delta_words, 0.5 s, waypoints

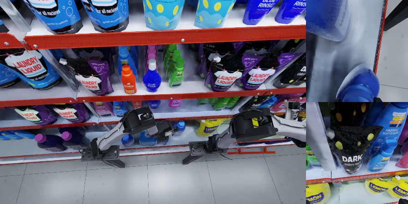R 605 713 294, 10 57 82, 99 -8 -7, 92. L 96 1109 297, 40 91 9, 23 0 -97, 33. Camera 941, 0 89 46, 100 0 0

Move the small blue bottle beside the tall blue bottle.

R right 0 tipaway 0 L right 6 up 2 away 2 tipright 2 close 33
